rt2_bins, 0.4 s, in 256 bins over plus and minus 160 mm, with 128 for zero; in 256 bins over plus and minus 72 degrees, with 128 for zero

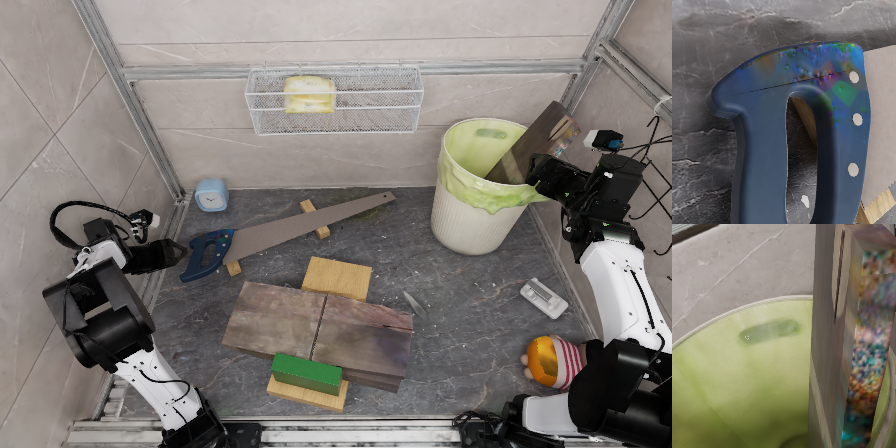R 445 -404 364, 97 -5 -22, -13 -93 -35, 81. L 409 463 114, 62 -34 -71, -2 -91 42, 44. Camera -134 34 876, 64 1 -77, 0 -100 -2

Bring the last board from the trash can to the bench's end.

0 146 101 114 128 126 125 37 128 128 128 128 128 128 137
